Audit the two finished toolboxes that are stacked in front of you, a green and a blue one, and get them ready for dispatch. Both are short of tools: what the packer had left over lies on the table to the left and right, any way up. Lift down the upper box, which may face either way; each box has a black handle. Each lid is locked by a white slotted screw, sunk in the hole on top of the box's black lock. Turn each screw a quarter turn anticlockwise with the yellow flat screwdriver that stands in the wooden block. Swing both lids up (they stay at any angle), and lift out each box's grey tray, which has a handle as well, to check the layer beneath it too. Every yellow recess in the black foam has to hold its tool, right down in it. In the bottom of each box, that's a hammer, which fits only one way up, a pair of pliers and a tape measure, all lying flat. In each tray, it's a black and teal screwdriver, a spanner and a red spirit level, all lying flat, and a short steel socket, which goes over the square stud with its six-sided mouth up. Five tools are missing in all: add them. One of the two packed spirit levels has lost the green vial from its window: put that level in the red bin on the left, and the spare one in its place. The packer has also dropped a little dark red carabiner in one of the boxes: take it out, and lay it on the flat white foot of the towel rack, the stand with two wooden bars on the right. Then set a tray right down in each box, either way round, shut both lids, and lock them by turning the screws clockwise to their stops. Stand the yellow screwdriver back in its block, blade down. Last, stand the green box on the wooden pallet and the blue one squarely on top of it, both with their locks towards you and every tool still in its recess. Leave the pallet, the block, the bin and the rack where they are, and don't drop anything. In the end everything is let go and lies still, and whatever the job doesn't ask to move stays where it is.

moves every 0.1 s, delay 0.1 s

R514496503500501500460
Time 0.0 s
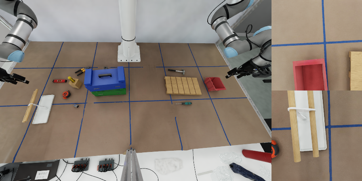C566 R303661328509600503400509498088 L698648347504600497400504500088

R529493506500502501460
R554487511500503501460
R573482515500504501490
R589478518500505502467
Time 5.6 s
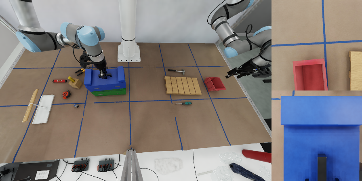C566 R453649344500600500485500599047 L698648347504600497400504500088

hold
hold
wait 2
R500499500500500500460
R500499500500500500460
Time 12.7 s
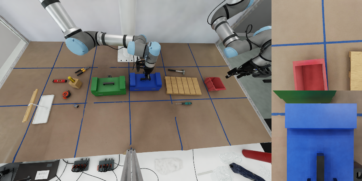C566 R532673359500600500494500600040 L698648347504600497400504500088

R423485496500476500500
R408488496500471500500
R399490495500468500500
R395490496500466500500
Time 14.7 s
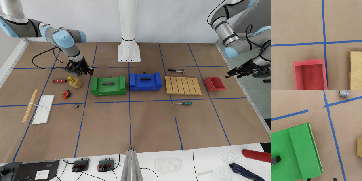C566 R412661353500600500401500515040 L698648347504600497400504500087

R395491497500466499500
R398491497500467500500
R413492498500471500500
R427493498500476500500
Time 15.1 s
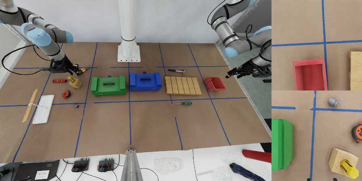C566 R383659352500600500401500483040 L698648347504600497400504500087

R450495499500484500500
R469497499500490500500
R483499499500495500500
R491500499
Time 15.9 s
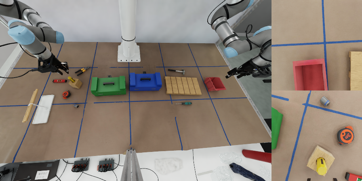C566 R371658352500600500405500470040 L698648347504600497400504500087

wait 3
R500510499500505500508
R499521499500509500508
R499534499500514500508
R499543499500517500508
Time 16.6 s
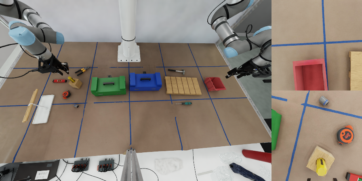C566 R371660351500600500404500473042 L698648347504600497400504500087

R499545499500514500500
R499544500500510500500
R499539500500506500500
R499535501500503500500
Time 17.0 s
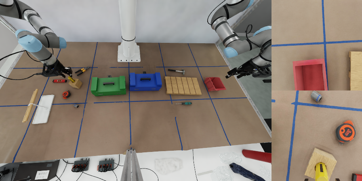C566 R371670351500600500401500484048 L698648347504600497400504500087

R500526501
R500517501
R500510500
R500505500
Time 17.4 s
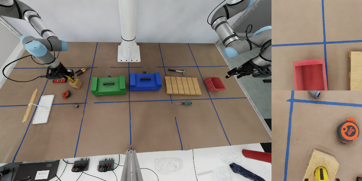C566 R371677351500600500401500486048 L698648347504600497400504500087

R500503500
hold
hold
hold
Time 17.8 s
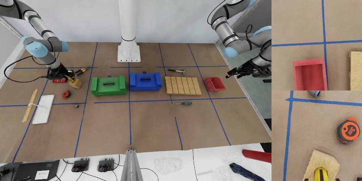C566 R371678351500600500401500486048 L698648347504600497400504500087

hold
hold
R500499500500500500460
R500499500500500500460
R500499500500500500460
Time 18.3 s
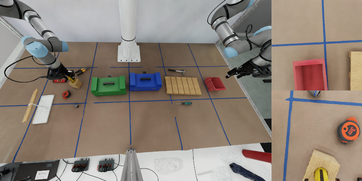C566 R371678351500600500401500486048 L698648347504600497400504500087

hold
R501499500500500500461
R500499500500500500475
R500499500500500500476
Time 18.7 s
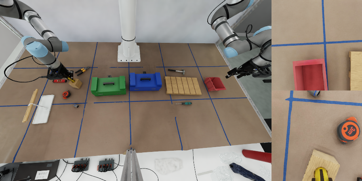C566 R371678351500600500401500486025 L698648347504600497400504500087

R500499500500500500476
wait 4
R500495500
R500488500
R500479500
R500472500
R500465500
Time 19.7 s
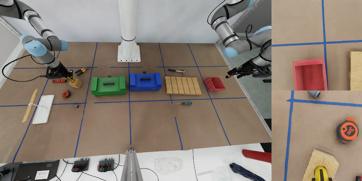C566 R371675351500600500401500486025 L698648347504600497400504500087

R500459500
R500455500
R500451500
R507448501500505500490
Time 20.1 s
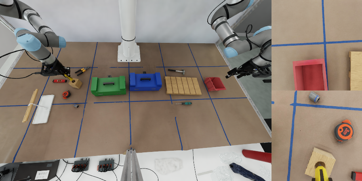C566 R371666351500600500401500486025 L698648347504600497400504500087

R513445502499510500490
R533444506499523500490
R550444509500535500490
R571454512500545500490
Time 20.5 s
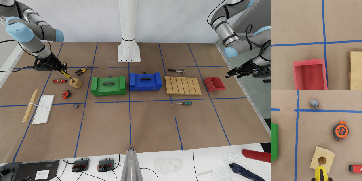C566 R374653352500600500400500495025 L698648347504600497400504500087

R585465515500552500490
R595479517500555500490
R601488518500557500490
R604494519500557500490
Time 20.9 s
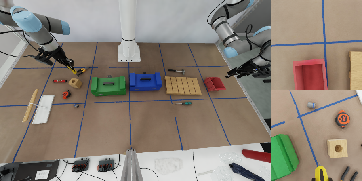C566 R393643355500600500406500535025 L698648347504600497400504500087

R606497519500557500490
R607500519500557500490
R607503519500558500490
R602513518500557500490
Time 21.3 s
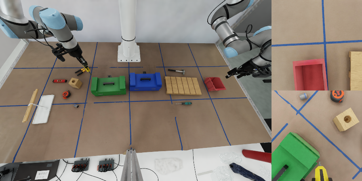C566 R418642359500600500433500574025 L698648347504600497400504500087

R598521517500556500490
R580527515500547500490
R564530512500538500490
R543528508500526500490
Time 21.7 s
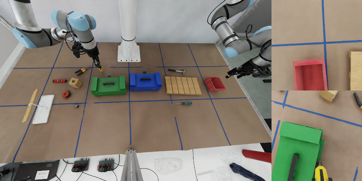C566 R441646363500600500473500596025 L698648347504600497400504500087

R526525505500516500490
R514518503500508500490
R507512502500504500490
R504507501
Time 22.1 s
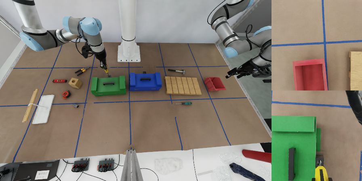C566 R449652365500600500489500599025 L698648347504600497400504500087

R502504500
R501503500
R500502500
hold
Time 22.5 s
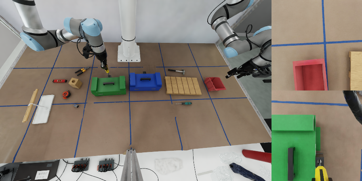C566 R450653365500600500490500600025 L698648347504600497400504500087

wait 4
R499503499
R498506498501500499490
R498509498
R499511498
R499510498
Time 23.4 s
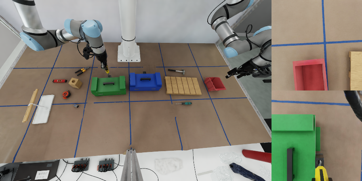C566 R450655365500600500490500600025 L698648347504600497400504500087

R499509499
R500507499
R500506500
R500505500
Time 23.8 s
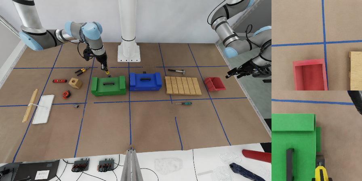C566 R449657364501600501490499600025 L698648347504600497400504500087

R500504500
R500503500
R500502500
hold
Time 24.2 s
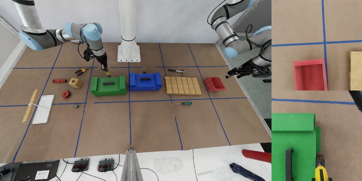C566 R449658364501600501490499600025 L698648347504600497400504500087

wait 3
R500500500500493500490
R500500500500486500490
R500500500500472500490
R500500500500460500490
R500500500500446500490
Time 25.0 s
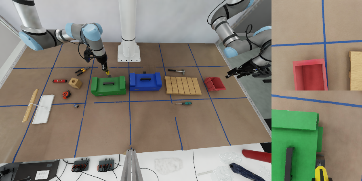C566 R449658364501600501479499598025 L698648347504600497400504500087

R500500500500436501490
R501499500500427501490
R501499500500422500490
R501499500500421500490
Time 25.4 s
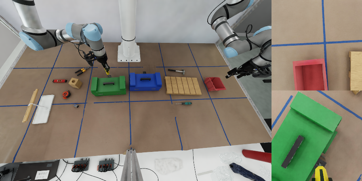C566 R449658364500600501435499576025 L698648347504600497400504500087

R501500500500423500490
R501500500500431500490
R501500500500439500490
R501500500500451500490
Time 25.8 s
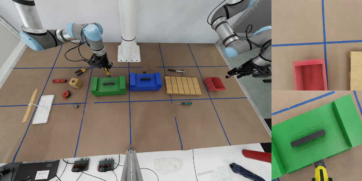C566 R449658364500600501402499522025 L698648347504600497400504500087

R501499500500462500490
R501499500500472500490
R501499500500480500490
R501499500500488500490
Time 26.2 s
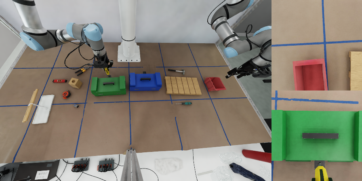C566 R450658364499600501401499487025 L698648347504600497400504500087

R501499500500493500490
R501499500500496500490
hold
hold
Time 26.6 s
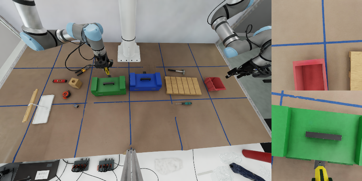C566 R450658364499600501402499479025 L698648347504600497400504500087

hold
hold
R500500500500505500490
R500500500500510500490
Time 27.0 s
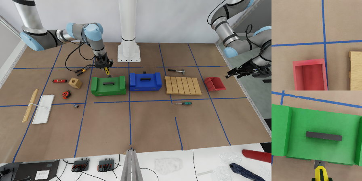C566 R450658364499600501402499478025 L698648347504600497400504500087

R500494500500510500490
R500489500500508500490
R500481500500506500490
R499473500500503500490
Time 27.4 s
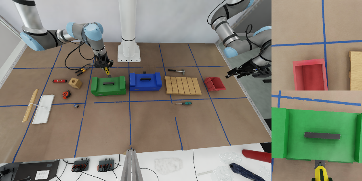C566 R450657364499600501401499485025 L698648347504600497400504500087

R506467501500506500490
R513463502500510500490
R536464506500523500490
R556467509499535499490
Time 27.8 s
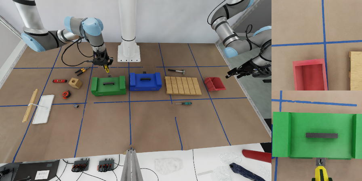C566 R451650365499600501401499490025 L698648347504600497400504500087

R576475512499545499490
R590484515499552500490
R598490517500556500490
R603494518500559500490
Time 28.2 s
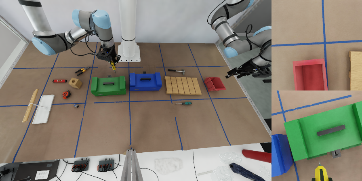C566 R471644368500600500404500529025 L698648347504600497400504500087

R605497519500560500490
R606498519500560500490
R606500519500560500490
R607502519500560500490
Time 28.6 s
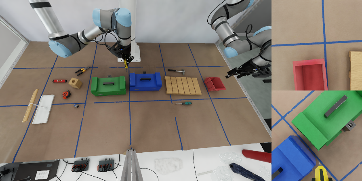C566 R493643372500600501425500566025 L698648347504600497400504500087

R603510518500559500490
R599517517500559500490
R581523514500549500490
R565526512500541500490
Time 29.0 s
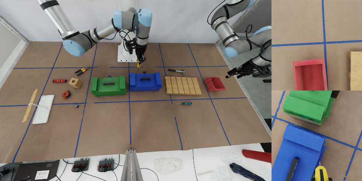C566 R518645376500600500466500594025 L698648347504600497400504500087

R543525508500527500490
R526523505500517500490
R513516503500509500490
R506511501500505500490
